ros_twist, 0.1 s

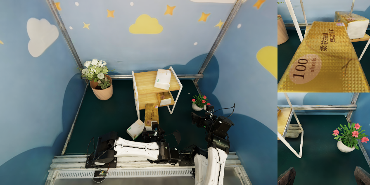R 234 -349 207, 90 -1 -43, -2 -100 0, 92. L 148 -19 214, 96 3 -29, 2 -100 -1, 76. Camera -118 75 875, 63 -3 -78, -2 -100 2

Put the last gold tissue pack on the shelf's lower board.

right_twist: {linear: {x: 0.000, y: 0.000, z: 0.000}, angular: {x: 0.00, y: 0.00, z: 0.00}}
right_gripper: {position: 0.091}
left_twist: {linear: {x: 0.000, y: 0.000, z: 0.000}, angular: {x: 0.00, y: 0.00, z: 0.00}}
left_gripper: {position: 0.036}
